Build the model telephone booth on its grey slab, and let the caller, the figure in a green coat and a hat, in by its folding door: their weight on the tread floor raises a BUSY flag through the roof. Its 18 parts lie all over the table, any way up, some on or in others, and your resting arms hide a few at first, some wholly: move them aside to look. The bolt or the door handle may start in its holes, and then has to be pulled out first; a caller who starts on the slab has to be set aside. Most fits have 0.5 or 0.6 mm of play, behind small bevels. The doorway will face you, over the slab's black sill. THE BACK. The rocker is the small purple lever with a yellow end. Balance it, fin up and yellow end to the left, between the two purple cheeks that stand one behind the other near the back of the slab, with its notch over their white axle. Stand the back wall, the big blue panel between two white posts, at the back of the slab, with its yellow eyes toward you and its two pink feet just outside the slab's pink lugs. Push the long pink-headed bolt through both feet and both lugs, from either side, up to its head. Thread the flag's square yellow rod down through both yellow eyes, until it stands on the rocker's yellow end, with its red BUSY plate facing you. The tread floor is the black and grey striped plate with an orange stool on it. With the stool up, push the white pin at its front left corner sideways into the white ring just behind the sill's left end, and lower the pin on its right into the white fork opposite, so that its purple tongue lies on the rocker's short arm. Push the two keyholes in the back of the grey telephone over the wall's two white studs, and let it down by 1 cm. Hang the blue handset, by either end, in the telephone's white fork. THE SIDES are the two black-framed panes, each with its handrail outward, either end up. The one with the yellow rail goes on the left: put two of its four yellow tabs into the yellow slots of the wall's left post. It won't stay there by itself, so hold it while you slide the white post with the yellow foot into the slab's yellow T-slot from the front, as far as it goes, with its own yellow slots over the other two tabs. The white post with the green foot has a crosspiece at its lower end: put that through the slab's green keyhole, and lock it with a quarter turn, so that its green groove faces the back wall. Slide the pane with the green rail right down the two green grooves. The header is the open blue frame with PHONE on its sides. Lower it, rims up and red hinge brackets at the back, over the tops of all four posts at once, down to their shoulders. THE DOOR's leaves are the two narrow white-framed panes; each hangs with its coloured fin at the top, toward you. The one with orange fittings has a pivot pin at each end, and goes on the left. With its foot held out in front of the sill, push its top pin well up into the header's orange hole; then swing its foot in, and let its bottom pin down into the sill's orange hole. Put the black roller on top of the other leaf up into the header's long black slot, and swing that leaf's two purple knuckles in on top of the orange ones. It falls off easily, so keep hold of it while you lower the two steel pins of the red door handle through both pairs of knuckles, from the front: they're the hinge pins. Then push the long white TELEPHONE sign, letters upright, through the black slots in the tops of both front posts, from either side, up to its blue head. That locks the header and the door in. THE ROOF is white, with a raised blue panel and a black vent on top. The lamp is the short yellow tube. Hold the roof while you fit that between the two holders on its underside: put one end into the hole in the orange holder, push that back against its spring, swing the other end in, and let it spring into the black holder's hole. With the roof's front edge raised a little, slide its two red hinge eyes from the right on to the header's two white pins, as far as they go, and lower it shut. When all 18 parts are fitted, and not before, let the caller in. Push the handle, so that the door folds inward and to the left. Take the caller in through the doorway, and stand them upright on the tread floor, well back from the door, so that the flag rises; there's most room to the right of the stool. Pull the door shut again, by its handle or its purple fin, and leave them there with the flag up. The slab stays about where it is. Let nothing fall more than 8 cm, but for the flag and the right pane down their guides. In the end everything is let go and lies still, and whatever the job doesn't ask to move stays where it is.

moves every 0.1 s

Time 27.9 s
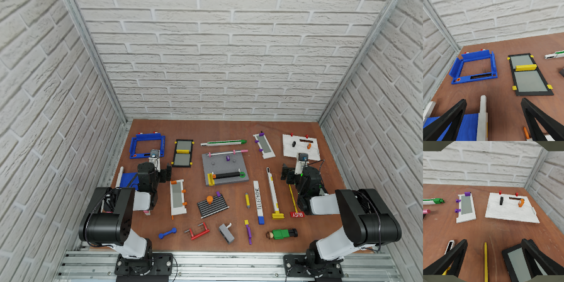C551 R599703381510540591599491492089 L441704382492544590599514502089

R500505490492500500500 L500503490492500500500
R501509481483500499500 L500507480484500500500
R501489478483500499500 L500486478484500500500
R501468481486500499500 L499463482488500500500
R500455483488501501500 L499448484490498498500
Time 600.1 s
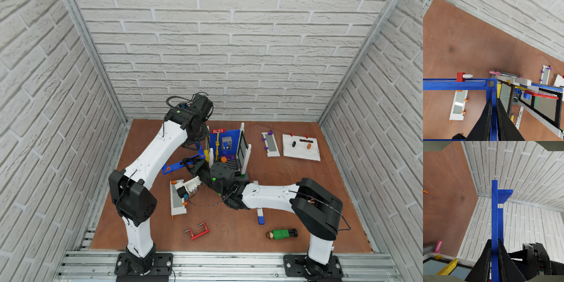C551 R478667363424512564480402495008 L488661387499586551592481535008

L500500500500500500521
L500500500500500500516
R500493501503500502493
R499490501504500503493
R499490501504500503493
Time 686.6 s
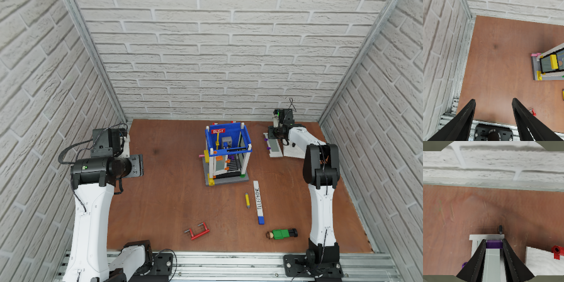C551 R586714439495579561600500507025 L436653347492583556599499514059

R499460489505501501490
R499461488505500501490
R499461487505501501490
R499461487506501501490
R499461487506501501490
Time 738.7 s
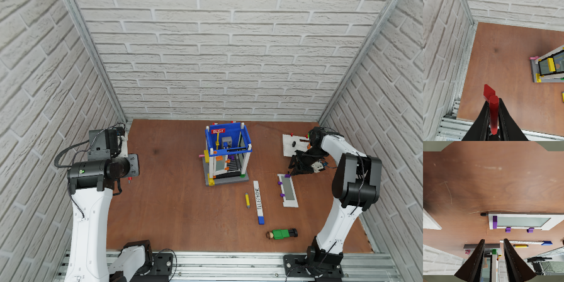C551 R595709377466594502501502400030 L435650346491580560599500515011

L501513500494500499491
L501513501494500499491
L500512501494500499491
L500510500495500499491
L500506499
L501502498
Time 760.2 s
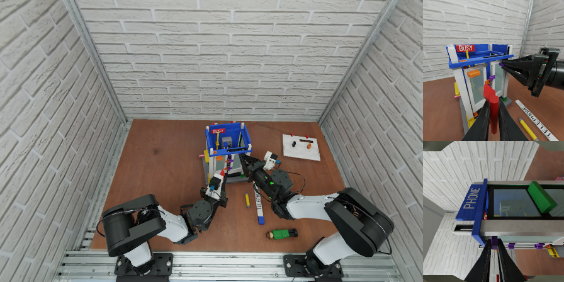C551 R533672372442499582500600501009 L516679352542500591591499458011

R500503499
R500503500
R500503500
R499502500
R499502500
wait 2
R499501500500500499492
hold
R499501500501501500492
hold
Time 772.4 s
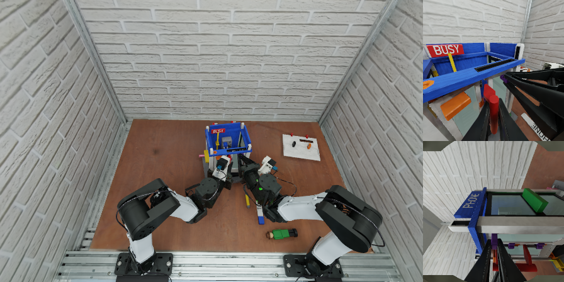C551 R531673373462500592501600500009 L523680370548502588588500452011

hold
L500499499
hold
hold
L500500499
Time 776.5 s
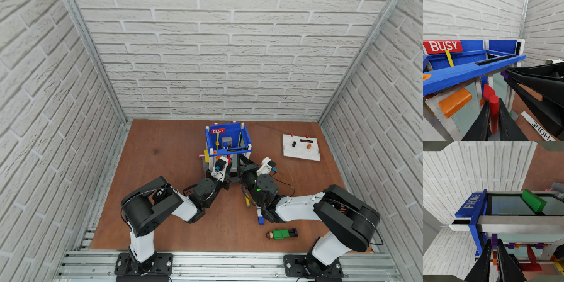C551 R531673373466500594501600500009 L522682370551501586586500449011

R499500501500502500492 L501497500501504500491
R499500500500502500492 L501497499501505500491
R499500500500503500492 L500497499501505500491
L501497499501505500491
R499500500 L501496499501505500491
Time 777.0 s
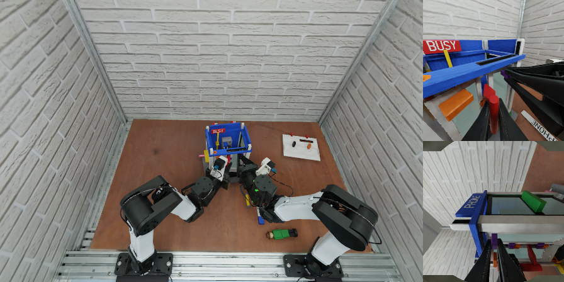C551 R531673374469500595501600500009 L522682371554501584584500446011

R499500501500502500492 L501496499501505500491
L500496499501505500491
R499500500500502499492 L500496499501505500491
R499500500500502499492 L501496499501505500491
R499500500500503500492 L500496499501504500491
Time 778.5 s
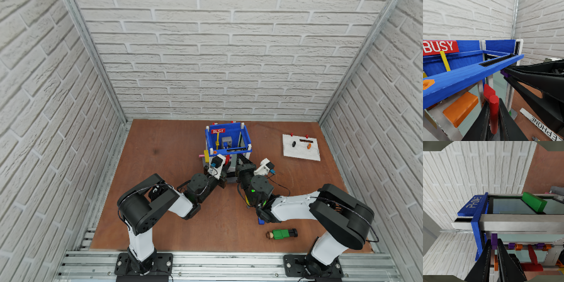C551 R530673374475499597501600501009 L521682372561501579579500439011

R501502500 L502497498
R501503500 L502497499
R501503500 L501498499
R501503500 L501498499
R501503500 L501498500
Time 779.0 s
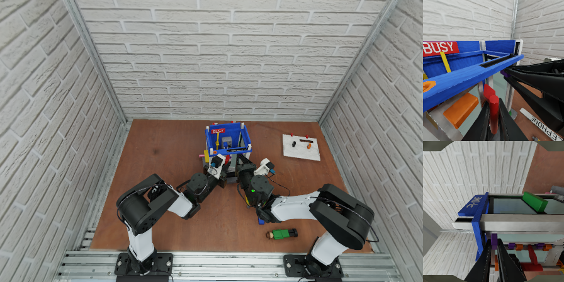C551 R530672374475499597501600501009 L521682372562501579579500438011

R501503500 L500498500
R501503500 L500498500
R501503500
R501503500
R501503500
R501503500
R501503500
R501503500
R501503500
R501503500
R500503500
R500503499
R500503500
R501503500
R500503500
R500502499 L500500500
R500502499
L500500500499500499491
L500501500
hold
R500501500 L500501500
L501502500
L501502500
L501503500
L501503500
L501503500
L501504500
R501501500 L501504500
L501504500
L501504500
L500503500
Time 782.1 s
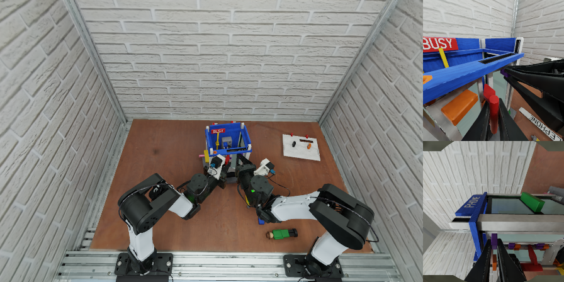C551 R530674374475501597502600500009 L521683371562501579579498438011

R501498500 L500502500
R500497500 L500502500
R501497500 L500502500
R500497500 L500502501
R501497500 L500503501
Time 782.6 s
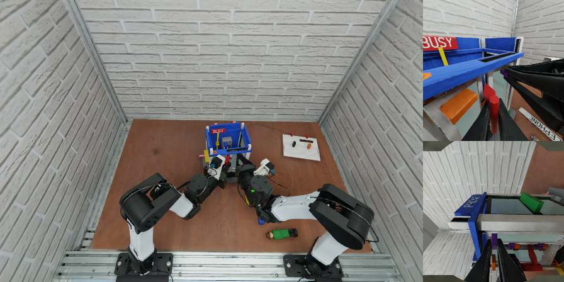C551 R530674374475501597503600500009 L521683371562501579579498438011

R500497500 L500503500
R500498500 L499504500
R500497500 L499504501
R500497500 L499505501
R500498500 L499506501
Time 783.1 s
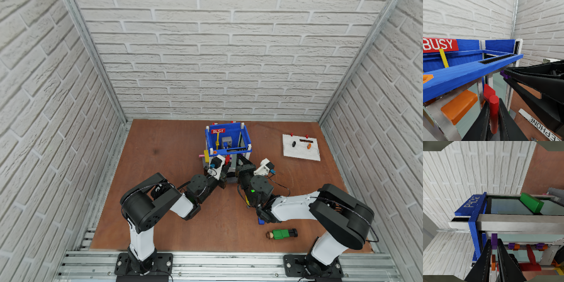C551 R530674374475501597504600500009 L521683371562499579579498438011

R500498500 L499506501499500503491
R500498500 L499506500499500503491
R500498500 L499506500
R500498500 L499506501
R500498500 L499506501
R500498500 L499505501
R500498500 L499505500
R500498500 L499505500
R500498500 L500505500
R500498500 L500505500
R500500500500500500492 L500500500500500500491
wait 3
R500500500500500500514
R500500500500500500508
R500500500500500500505
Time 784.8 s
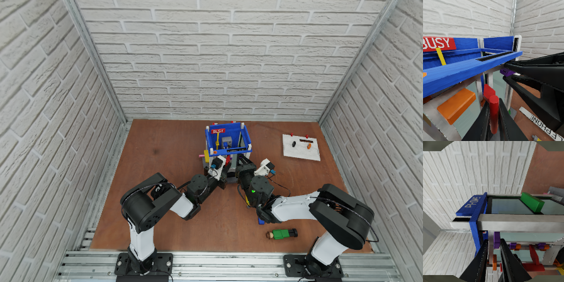C551 R530673374475500597502600500017 L522684371562501578578500438011

L500497500
R500502500 L500496500
R501502500 L499495500500499497491
R500502500 L499496501
R501502500 L499496501
L499496501
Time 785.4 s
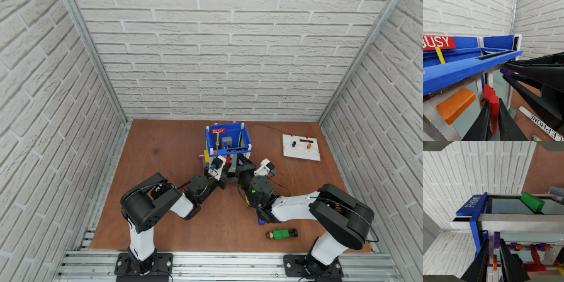C551 R530673374475500597502600500016 L522684371562501578578500438011

L500496500
L500496500
L500496500
L500496500
L500497500
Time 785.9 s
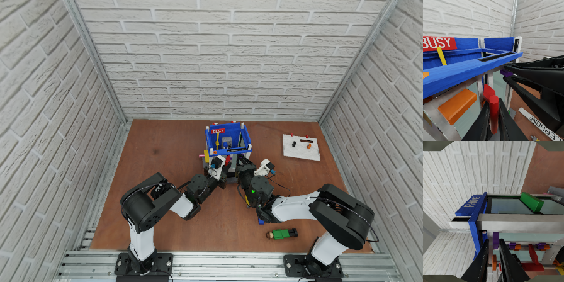C551 R530674374475500597502600500016 L522683371562500578578499438011

hold
hold
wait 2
L501499499
L501499499500501501491
hold
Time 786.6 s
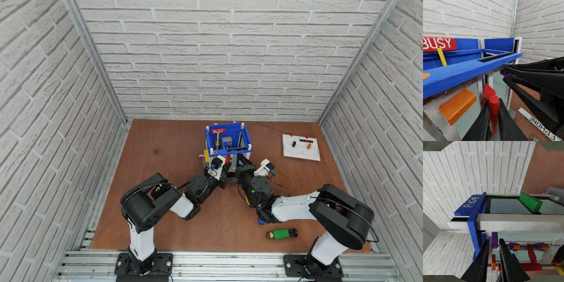C551 R530674374475501597503600500016 L522683371562500578578499438011

L501499499
L501499498
hold
L501500499
hold
L501501499
hold
L501502499
L501502499
L501502499
L501503499
L501503499
L501504499
L500504499
L500504499
L500505499
L500505500
L500506500
L500507501
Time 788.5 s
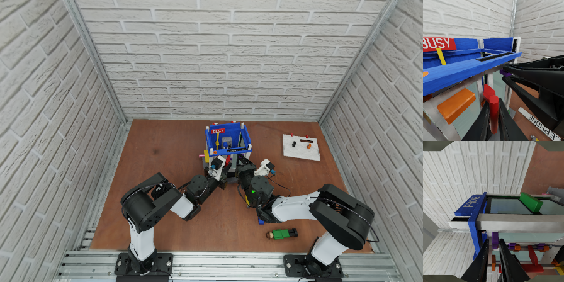C551 R530674373475501597503600500016 L522683371562499578578499438011

L500507501
L500508501
L500509501
L500510500
L500511500
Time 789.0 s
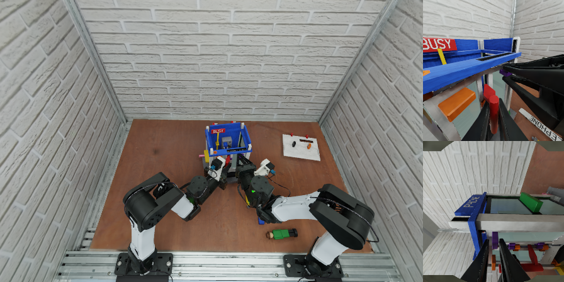C551 R530674373475501597503600500016 L522683371562498578578500438011

L500511500497500501491
L501512501497500502491
L501512501497500502491
L501512501497500502491
L501512501496500502491
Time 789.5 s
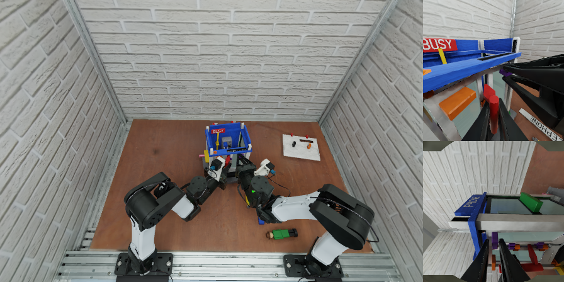C551 R530674373475501597503600500016 L521683371562497578578500438011

L501512500496501502491
L501512500496501502491
L501512500496501502491
L501511500496501502491
L500500500500500500491
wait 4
L500499500
L500498500
L500498500
L501497500
L501496500
L501496500
L501495500
L501495500
L501495500
L501495500499500501491
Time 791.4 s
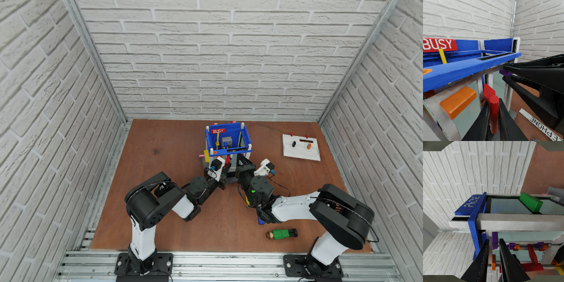C551 R530674373475501597503600500016 L521684371562497578578500438011

L501495500
L500495500498500501491
L500494500
L500492500500500500491
L500489501
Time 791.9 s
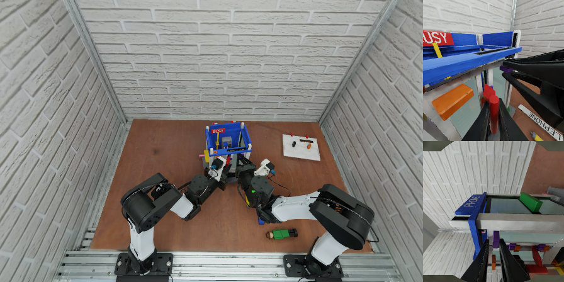C551 R530674373475501597503600500016 L522685370563503578578500437011

L499489501501499499491
L499489501
L499489501501499500491
L499489502
L499490502
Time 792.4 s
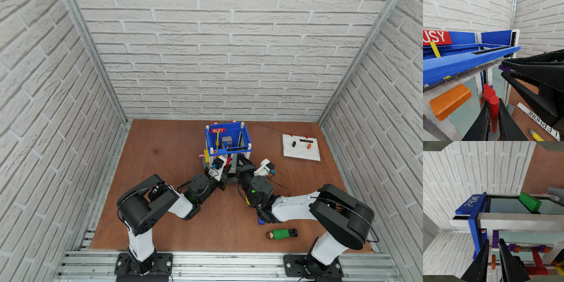C551 R530674373475501597503600500016 L522685370563506578578499437011

L499490502
L500490502503500498491
L500490502503500498491
L500490502503500498491
L500490501503500498491
L501491501
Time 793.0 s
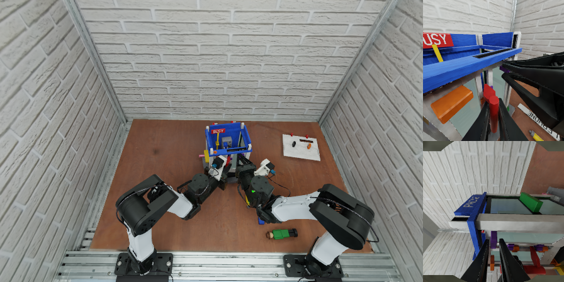C551 R530674373475501597503600500016 L522683370562504578578500437011

L501494500
hold
L499508498
L499511499497500503491
L499512499497500503491
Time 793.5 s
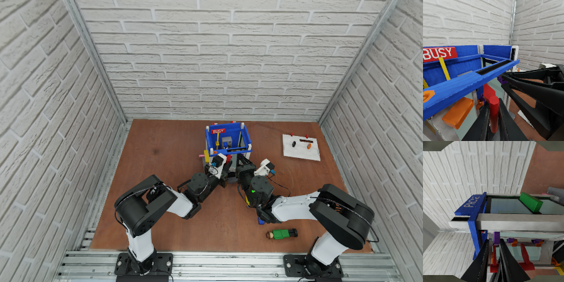C551 R530674373475501597503600500016 L522679371562499578578500438011

L499512498497500503491
L499512499497500503491
L499512499497500503491
L499511499497500503491
L499509499498500502491
L499506499
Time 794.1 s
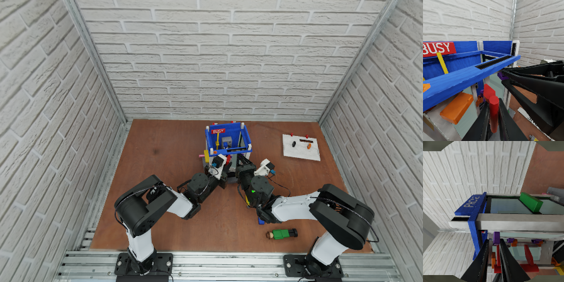C551 R530674373475501597503600500016 L522681371562502578578500438011

L500504500
L500502500
hold
hold
hold
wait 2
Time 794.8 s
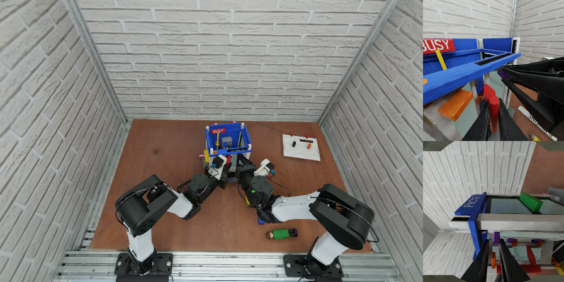C551 R530674373475501597503600500016 L522682370562503578578500438011

hold
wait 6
R500500500500500500494
R499500500500500500494
hold
hold
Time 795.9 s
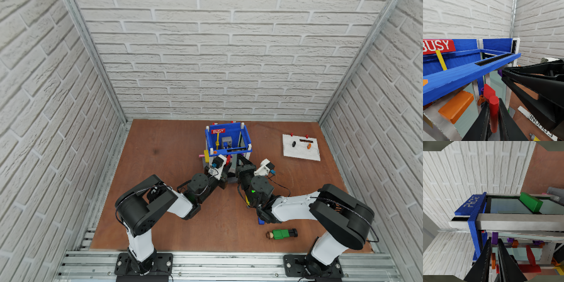C551 R530674373475501597503600500010 L522682370562503578578500438011

hold
hold
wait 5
R500500500500500500490
R500500501500500500490
R500500500500500500492
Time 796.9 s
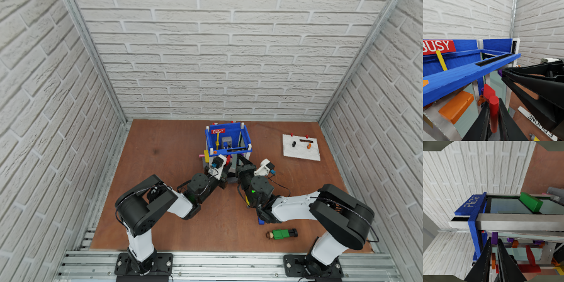C551 R530674373475501597503600500009 L522682370562502578578500438011

R500500500500500500492
R500500500500500500492
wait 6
L500500497
L500500495
L499500494
L499498492500499499491
L499495493501497499491
L498492494501496499491
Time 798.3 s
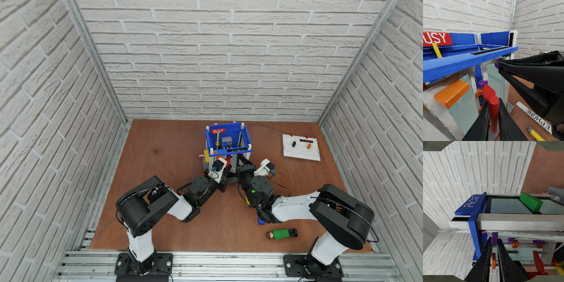C551 R530674373475501597503600500009 L522685368562505578578500438011

L496489496501495499491
L495488496501494499491
L495487496501493498491
L496488496500493499491
L495490496499493499491
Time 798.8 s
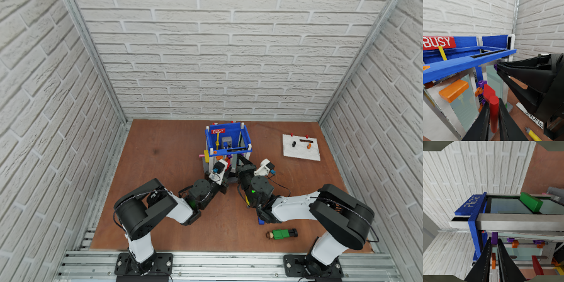C551 R530674373475501597503600500009 L522683366558504581581501442011

L494490496499493500491
L497489494500495499491
L500489493500497498491
L500491494
L498493497
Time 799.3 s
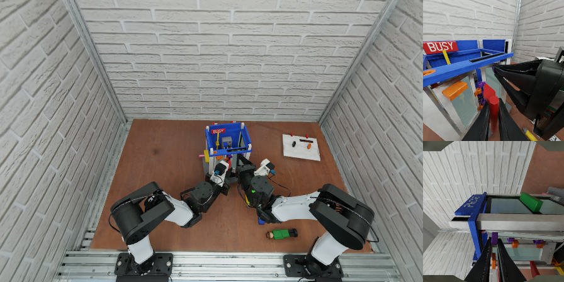C551 R530674373475501597503600500009 L522681364555504583583501445011

L497493499
L497493499
L498493499
L498493499
L499494499
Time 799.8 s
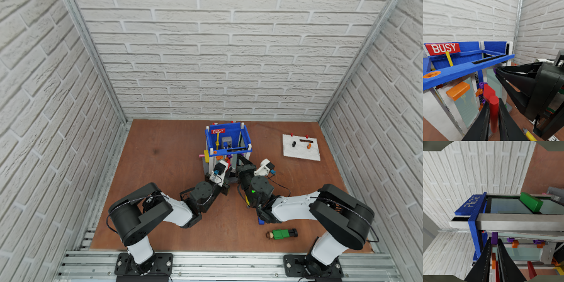C551 R530674373475501597503600500009 L521680364554503584584501445011

L499497499
hold
hold
hold
hold
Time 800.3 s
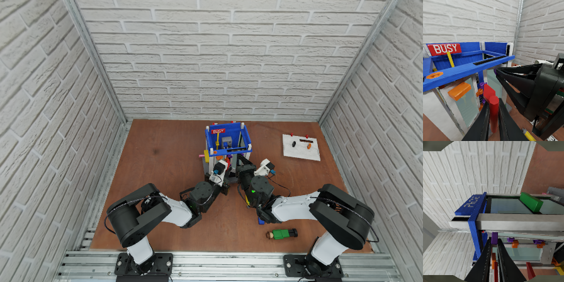C551 R530674373475501597503600500009 L521680364554504584584500446011

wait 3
R500500500
R500499500
hold
hold
R500498500
R500498500
R500498500
R500498500
R500497501
R500497501
R500498500501499500492
R500498500502498500492
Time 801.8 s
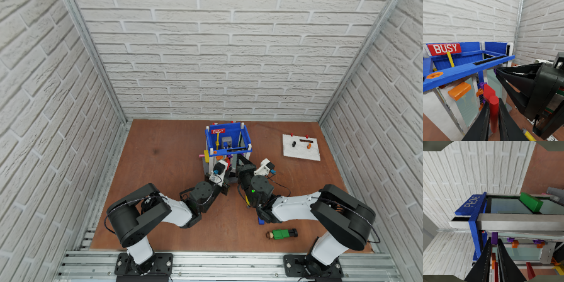C551 R530674373475501597503600499009 L521680364554504584584500446011

R500498500502497500492
R499498500502497501492
R500498499503497501492
R502499500503498501492
R503499500503498501492
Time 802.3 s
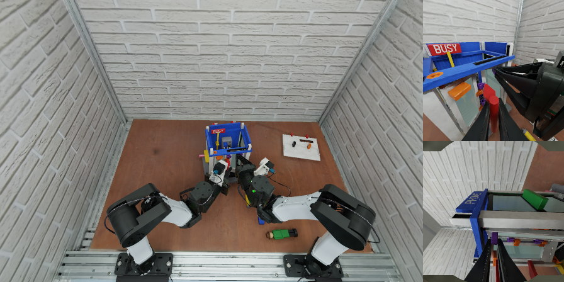C551 R529673373471500596503600501009 L521680364554504584584500446011

R502501500502498500492
R500502500502497500492
R499503500501497500492
R499504500501497499492
R498505500
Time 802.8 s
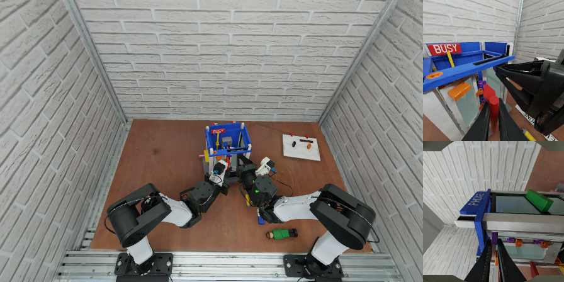C551 R530672373468496595502600504009 L521680364554504584584500446011

R498506500501497499492
R498506500
R499506500
R499505500500498499492
R499505500501497499492
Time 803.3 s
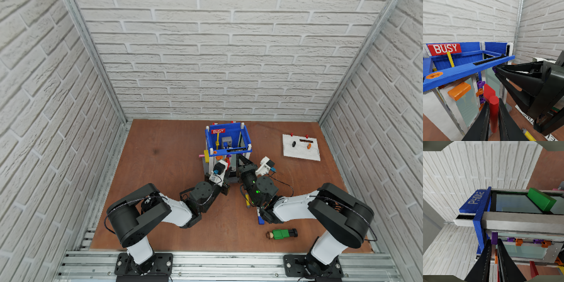C551 R529672373466495594502600506009 L521680364554504584584500446011

R500505500501497499492
R499504500
hold
hold
hold
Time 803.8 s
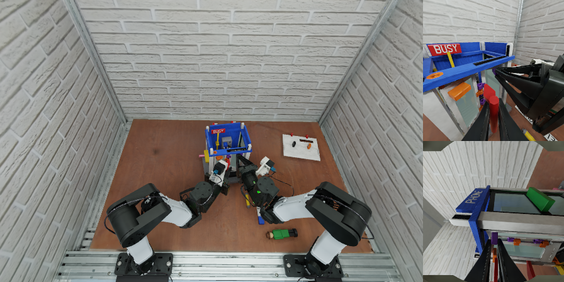C551 R529673373464494593502600507009 L521680364554503584584500446011

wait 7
R500501500
R500501500499499500492
R500502500
hold
hold
R500502499
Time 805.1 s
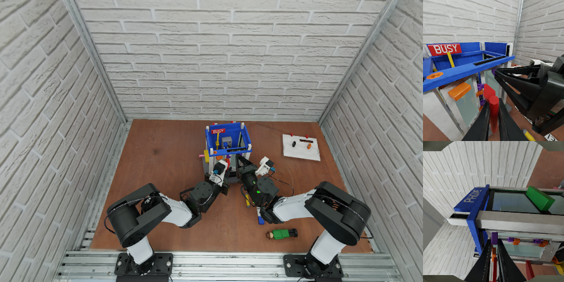C551 R529674373463495593502600507009 L521680364554503584584500446011

R500503499
R500503499
R500502500
R500502500
R500502500
R500503500
R500503500
R500503500
R500503500
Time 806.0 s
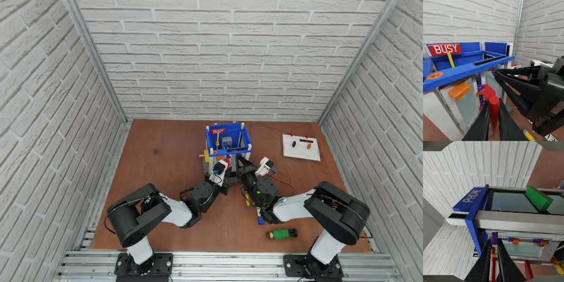C551 R529674373463495593502600507009 L521680364554503584584500446011

R500503500499499500492
R500502500
R500502499499498499492
R501502499
R501502499499497499492
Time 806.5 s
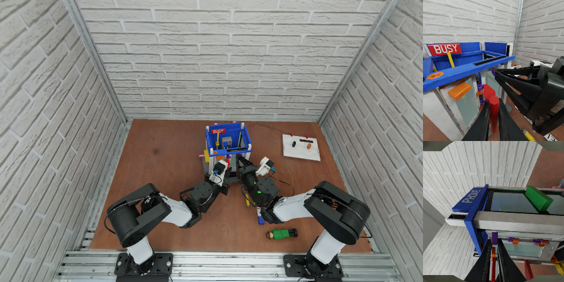C551 R529674373461494592501600507009 L521680364554503584584500446011

R500502499499497499492
R500502499499497499492
R500502499
R500502499499498498492
R500502499499497498492
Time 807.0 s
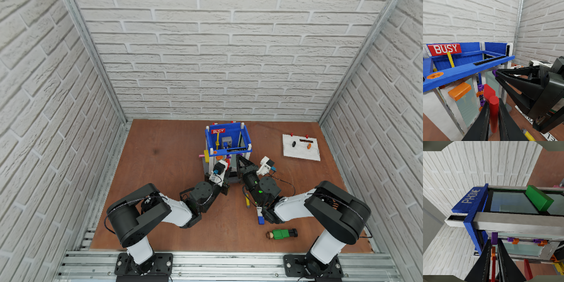C551 R530674373459494591501600507009 L521680364554503584584500446011

R500502499499497498492
R500502499499497498492
R500502499
R500502499
R500502499500498499492
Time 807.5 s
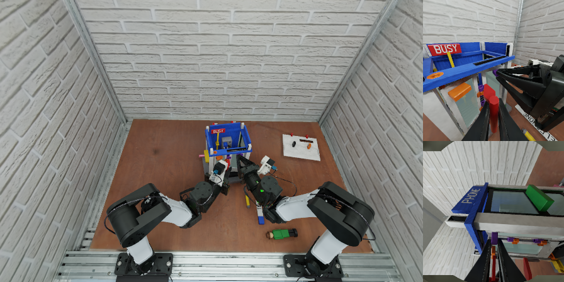C551 R530674373457495590502600506009 L521680364554503584584500446011

R500502499
R500502499500497499492
R500502499
R500502499500497500492
hold
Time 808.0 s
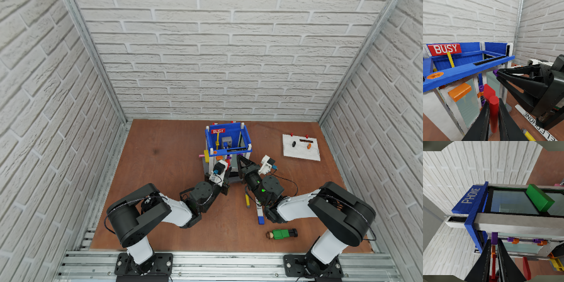C551 R530674373454495589501600507009 L521680364554503584584500446011

R500501499500497500492
hold
R500501499499497499492
R500501499499497499492
R500501499499497499492
